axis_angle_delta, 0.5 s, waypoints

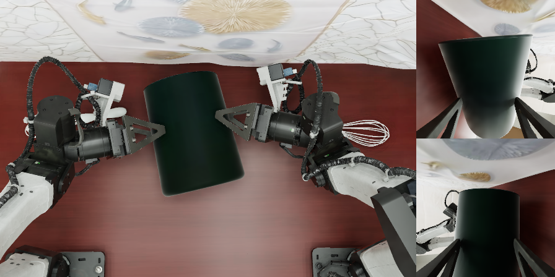R 293 -41 112, 27 94 -22, 19 -27 -94, 85. L 260 102 113, 21 -92 -32, -6 -34 94, 85. Camera 108 -1 954, 16 0 -99, -2 -100 0

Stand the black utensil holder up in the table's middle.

right position: -1.2 0.1 2.0; rotation: 0.33 -0.64 0.69 6.6; gripper: 8.4
left position: -0.1 -0.6 2.1; rotation: -0.18 -0.84 -0.51 6.7; gripper: 8.5
